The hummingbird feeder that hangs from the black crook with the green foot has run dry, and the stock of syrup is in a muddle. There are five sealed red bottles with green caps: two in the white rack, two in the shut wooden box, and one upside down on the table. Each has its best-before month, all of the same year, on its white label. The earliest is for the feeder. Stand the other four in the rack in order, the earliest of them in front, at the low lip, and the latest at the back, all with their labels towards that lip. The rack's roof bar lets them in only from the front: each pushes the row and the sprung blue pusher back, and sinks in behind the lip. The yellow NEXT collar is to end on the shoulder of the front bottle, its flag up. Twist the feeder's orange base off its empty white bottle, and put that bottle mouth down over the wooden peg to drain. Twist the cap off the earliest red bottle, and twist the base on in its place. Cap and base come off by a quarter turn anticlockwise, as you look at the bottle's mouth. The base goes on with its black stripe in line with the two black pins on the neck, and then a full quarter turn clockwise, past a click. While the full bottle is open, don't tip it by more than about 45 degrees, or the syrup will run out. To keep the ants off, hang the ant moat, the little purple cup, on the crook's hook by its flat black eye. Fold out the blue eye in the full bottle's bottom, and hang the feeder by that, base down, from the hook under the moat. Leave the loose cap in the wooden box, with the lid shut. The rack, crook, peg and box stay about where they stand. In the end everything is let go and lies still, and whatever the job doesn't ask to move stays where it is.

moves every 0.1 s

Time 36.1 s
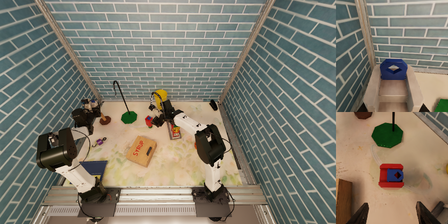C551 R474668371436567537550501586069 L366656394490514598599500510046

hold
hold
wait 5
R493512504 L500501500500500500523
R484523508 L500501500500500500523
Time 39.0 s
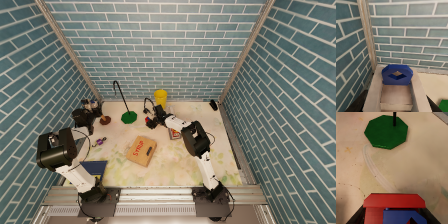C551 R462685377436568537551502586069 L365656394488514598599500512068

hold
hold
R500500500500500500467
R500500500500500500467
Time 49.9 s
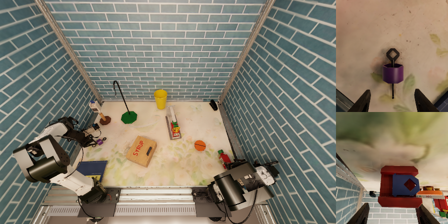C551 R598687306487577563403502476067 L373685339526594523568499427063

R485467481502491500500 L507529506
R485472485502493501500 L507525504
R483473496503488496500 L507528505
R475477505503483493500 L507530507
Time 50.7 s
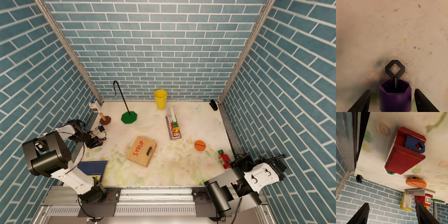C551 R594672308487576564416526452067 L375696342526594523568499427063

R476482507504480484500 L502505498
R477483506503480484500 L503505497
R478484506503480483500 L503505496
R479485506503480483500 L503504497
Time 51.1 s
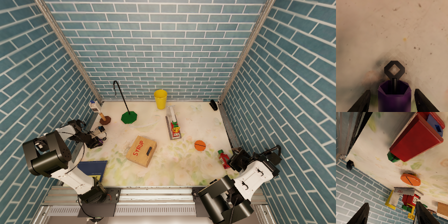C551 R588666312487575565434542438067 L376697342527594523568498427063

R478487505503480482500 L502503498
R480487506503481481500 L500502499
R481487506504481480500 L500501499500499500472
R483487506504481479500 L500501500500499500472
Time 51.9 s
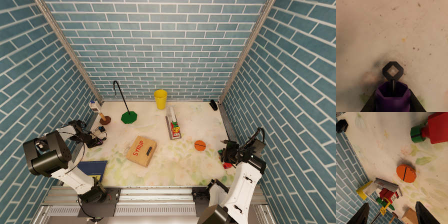C551 R575659319487574566484564425067 L376697342527594523569498427040

R485490507505482478500 L499500500500500500505
R485491507505482477500
R485490508505482477500
R486489508506483477500
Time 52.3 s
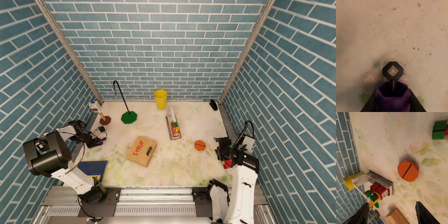C551 R568657322487574566509567426067 L376697342527594523569498427040

R486490509507483477500
R487490509507483476500
R486489512508484476500
R487488514509484475500
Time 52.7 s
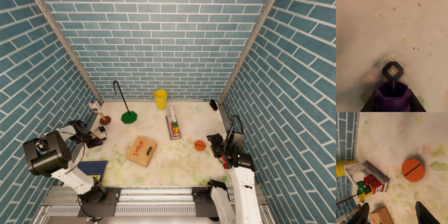C551 R559655325487573567540565436067 L376697342527594523569498427040

R487486517511485475500
R488484520512486475500
R486484521512486476500
R485485521512486476500
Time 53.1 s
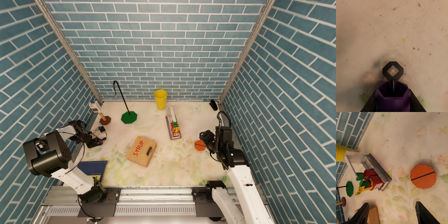C551 R551653330488570570565559452067 L376697342527594523569498427040

R483486518512485477500
R482487516511485477500
R480487514511484477500
R479487514511484478500
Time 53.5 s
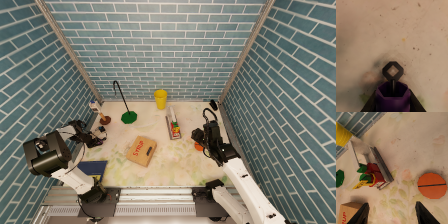C551 R542653334488569572581548468067 L376697342527594523569498427040

R478489514510484478500
R477490514510484478500
R475490514511484478500
R475491514511484478500
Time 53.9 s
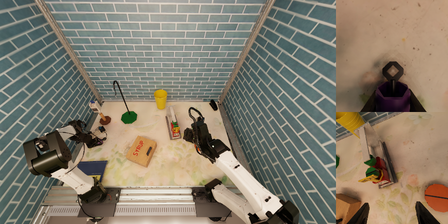C551 R530654338486567573595529491067 L376697342527594523569498427040

R475492513511484479500
R478491513510486481500
R483491511509489484500
R487493508507491488500
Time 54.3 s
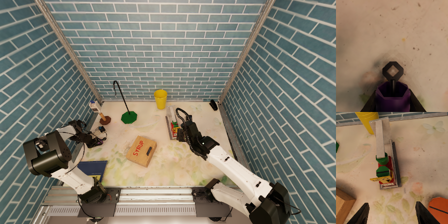C551 R521655341486566574599513508067 L376697342527594523569498427040

R491495505506493490500
R493497503505495492500
R494497503504496493500
R495497503504497494500
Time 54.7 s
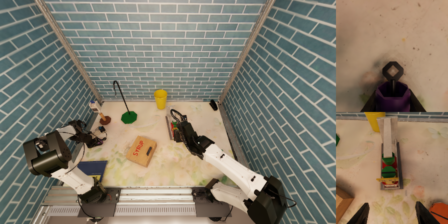C551 R518657341485566574599506514067 L376697342527594523569498427040

R496496503504497495500
R496496502504497495500
R496496502504497496500
R498495502503498496500
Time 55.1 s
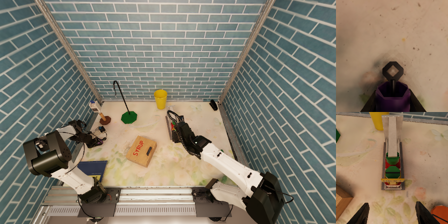C551 R515658341485566573598502518067 L376697342527594523569498427040

R500494502503499497500
R502493502503500498500
R503493501503500498500
R504493501503500499500
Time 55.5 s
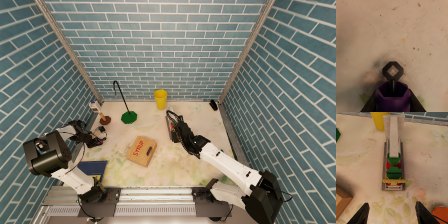C551 R515658341485566573598501519067 L376697342527594523569498427040

R504493501503500499500
R503493501
R503494500
R502494500
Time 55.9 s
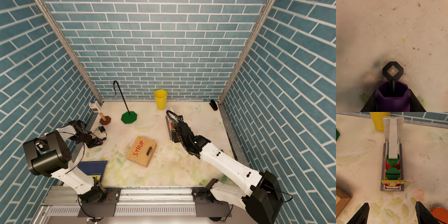C551 R515657342486565574598500519067 L376697342527594523569498427040

R502496500
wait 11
R500502499
hold
hold
hold
hold
R500507506 L501485500
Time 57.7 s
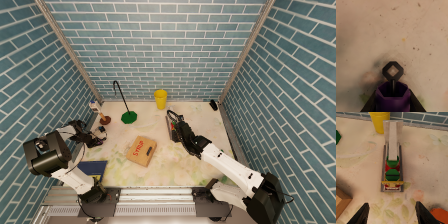C551 R515656342485564575598500519067 L376697342527594522569498427040

R500513513 L502470499500499499500
R499514515499501500500 L503465499
R496520518 L510461503506495497500
R494521520 L519459507512492494500
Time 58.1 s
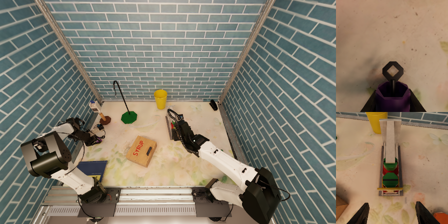C551 R516660346487564575599500517067 L376691343527593524570498428040

R493522524500499501500 L525454512518488492500
R493523525 L528453516521486490500
R493516518 L522464514517489492500
R494508510 L519463518518489492500
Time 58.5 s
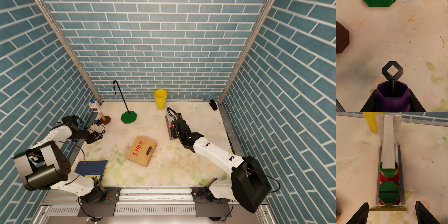C551 R515666352487565575599501516067 L382680346529586541577504436040

R496502504 L519461520520487491500
R497502502 L517467515516490493500
R498504501 L518460518519489493500
R499504501 L518456520521487492500
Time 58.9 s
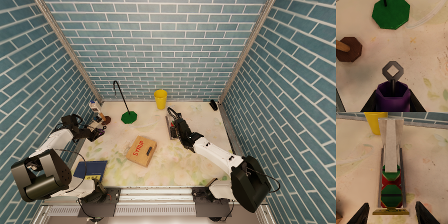C551 R514665353486563576598502517067 L387672350529578556584508446040

R499505500 L516465515517490493500
R500505500 L514459517520488494500
R500504500 L512456520522485494500
R500503500 L517452520524483493500
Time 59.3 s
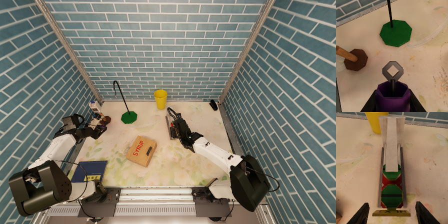C551 R514666353485564575598501518067 L392665353527567569589509456040

L516444522527482492500
L507453519522485495500
L505453519522484494500
L506452519523483494500
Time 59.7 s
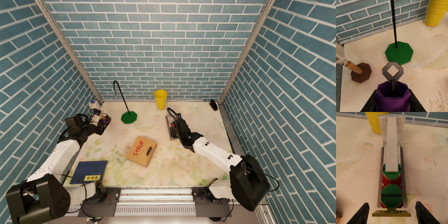C551 R514666353485564575598501518067 L398655358522553582594510468040

R500500500500500500471 L511447518526481493500
R500500500500500500471 L511439518529480492500
R500500500500500500484 L509437520530478491500
R500500500500500500495 L507439520530477491500
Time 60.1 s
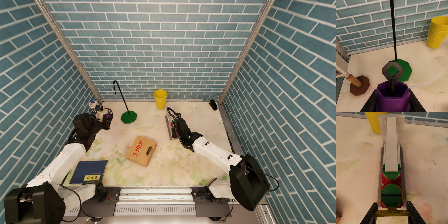C551 R514666353485564575598501518043 L405647363515538591598509480040

R500500500500500500495 L506438518530477490500
R500500500500500501495 L504436516531477489500
R500500500500500501506 L496447511526481491500
L496447511524483491500
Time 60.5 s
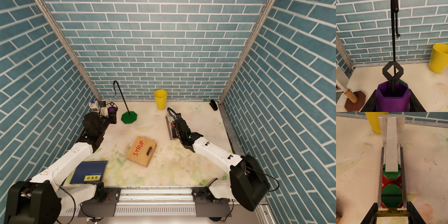C551 R514666353485564575598501518043 L411635369502517598600505497040

L496445510523485492500
L500445509523487493500
L502452510519491494500
L500462509515493495500
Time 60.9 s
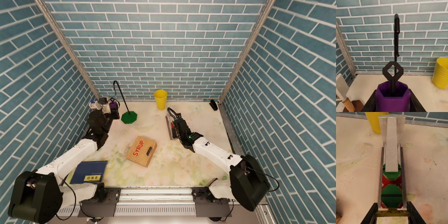C551 R514666353485564575598501518043 L414629374495508600600502505040

L500471509512495496500
L500475505510496496500
L499476503510497497500
L499475502510497497500
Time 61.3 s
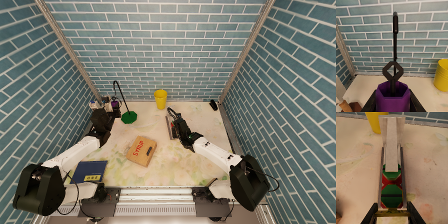C551 R514666353485564575598501518043 L415631376494508600600502506040

L499475503510497497500
L500477503509497497500
L500477503509497498500
L500476502509497498500
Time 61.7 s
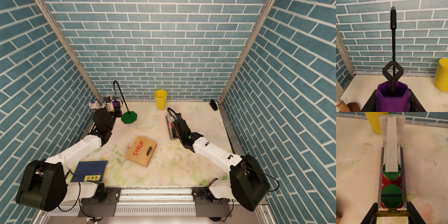C551 R514666353485564575598501518043 L416633378494509599600502506040

L498474501509497497500
L498473499510497497500
L497472498510497497500
L497473498510497497500
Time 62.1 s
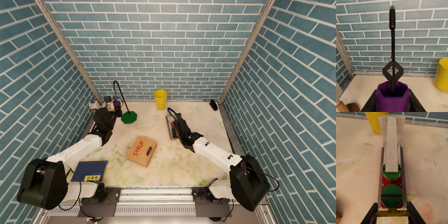C551 R514666353485564575598501518043 L416633379494509599600502506040

L497473498509498497500
L497473498509498497500
L498476498509498498500
L498480497507498498500
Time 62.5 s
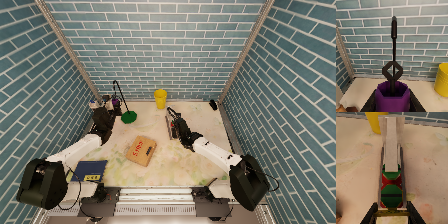C551 R514666353485564576598502518043 L415629379493504600600501507040

L499486497505499499500
L499491497
L499494498
L500497499
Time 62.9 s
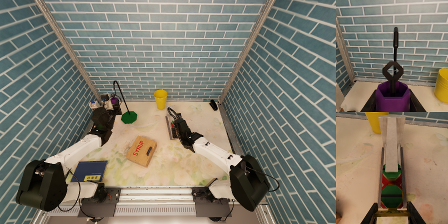C551 R514666353485564576598502518043 L415626378492500600600500508040

hold
L500502500
L500502500
L500502500
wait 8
R500497502 L499502502
R500494504 L498503504500502500500
R501488504 L499504505501503501500
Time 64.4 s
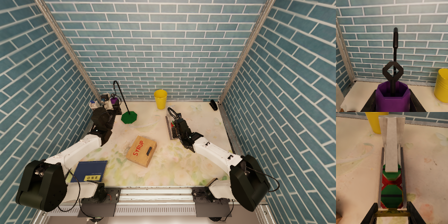C551 R514666353485564575598502518043 L415626378492500600600500508040

R501481503 L501504507501504501500
R500477502 L501504506501503501500
R500474503 L501506506
R499471503503501500500 L501506506
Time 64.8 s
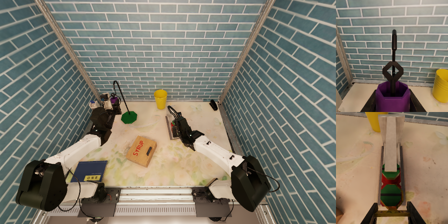C551 R514664353485566573598502518043 L415625379495499600600500505040

R499469504504501501500 L500507505
R499468504504501501500 L499509507
R499465505505501502500 L499511509
R498462506506500502500 L499512510
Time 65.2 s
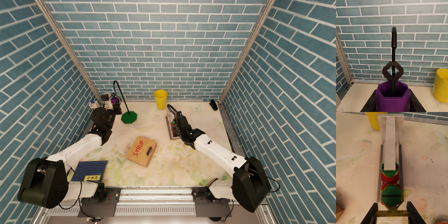C551 R515663352487569571598500518043 L415626380495499600600500505040

R497458507507500503500 L499510509
R496456507508500503500 L499508509
R498462505506501502500 L499507509502501501500
R499473504504501501500 L499506509505500501500
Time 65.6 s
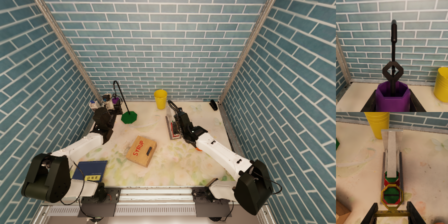C551 R514654353485566574598502518043 L415629382495499600600500505040

R500479504504501501500 L499506509507500501500
R512490506504501501500 L499505508507500501500
R524498509504501501500 L499507506506500501500
R534506510504501500500 L498508504506500502500
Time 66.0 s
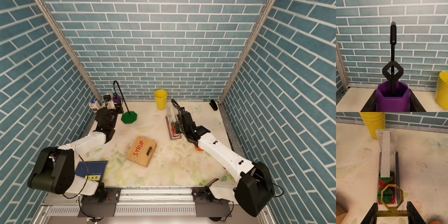C551 R520656354487567573599502516043 L416629385495493600600499505040

R525504509504499500500 L498508502505500502500
R521502510506498500500 L498508502505500502500
R524505510505499500500 L498509503504500502500
R531506511506500500500 L498510504505500502500
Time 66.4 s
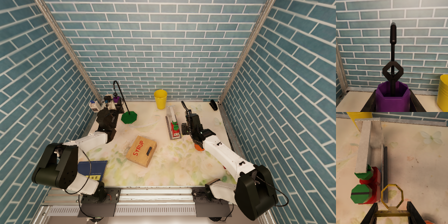C551 R529662355488568573599502514043 L416630386495488599600499505040

R522497511507500501500 L498509503503500501500
R518498510508500501500 L498508501
R519503509508501501500 L498508499
R525510508508503500500 L498508499
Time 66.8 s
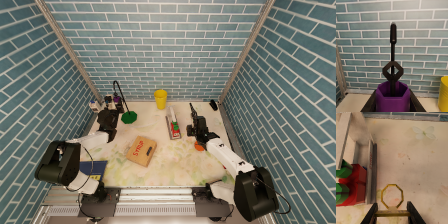C551 R539669355491568573599502510043 L415630387496485599600499504040

R518518503507506499500 L498508499
R503520499507507499500 L498508499
R494522496507508499500 L498508500
R495510501507508500500 L500507500
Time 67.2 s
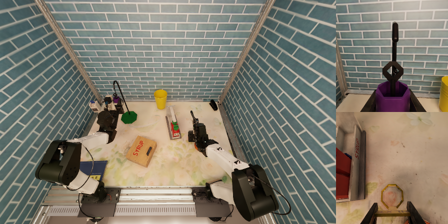C551 R542679351496568573600500506043 L415631386495484599600500505040

R497510504507507500500 L501505501
R497509507507506500500 L501504501
R495510505506504500500 L501503500
R496511506505503500500 L501503500
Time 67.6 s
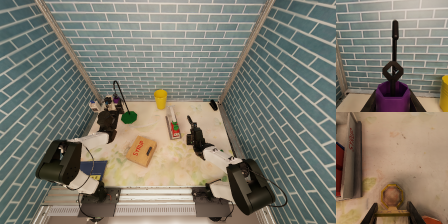C551 R541687349499568573600500502043 L415631386495485599600500505040

R497506509506502501500 L501502500
R498505510506502501500 L501502500
R498505508505501500500 L501502500
R499507503501501499500 L501502500
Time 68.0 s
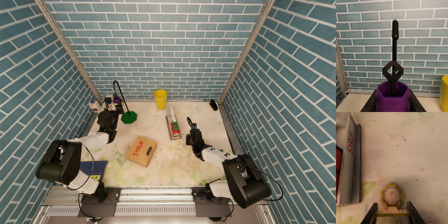C551 R541688351499564577600501501043 L415631386495485599600500505040

R501509499 L501502500
R501508497497501498500 L501502500
R501506498497501498500 L501502500
R501504500498501498500 L501502500
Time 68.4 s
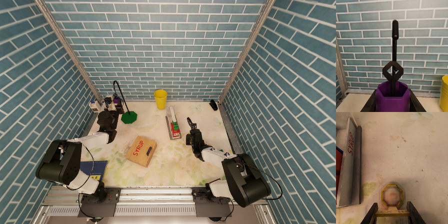C551 R541688351499563577600501501043 L415631386495485599600500505040

R502501502 L500502500
R502501502 L500502500
R502501502
R501501502
R500501502
R500501502
R501501501
